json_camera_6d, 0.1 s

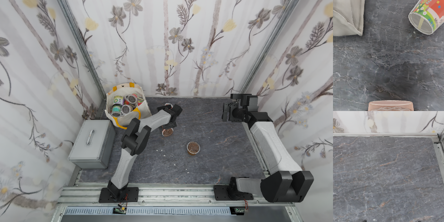R 362 41 820, 0 -14 99, 100 0 1, 74. L -3 124 996, -21 18 96, 94 -24 25, 64. Camera 882, 2 -64 -77
{"right": {"position": [0.362, 0.041, 0.820], "rotation": [0.004, -0.990, -0.142, 1.000, 0.004, 0.005], "gripper": 0.074}, "left": {"position": [-0.003, 0.124, 0.996], "rotation": [-0.272, -0.955, 0.118, 0.939, -0.236, 0.250], "gripper": 0.064}}

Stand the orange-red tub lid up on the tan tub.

{"right": {"position": [0.362, 0.041, 0.820], "rotation": [0.004, -0.990, -0.141, 1.000, 0.004, 0.006], "gripper": 0.074}, "left": {"position": [-0.001, 0.117, 0.991], "rotation": [-0.275, -0.955, 0.114, 0.939, -0.242, 0.244], "gripper": 0.050}}
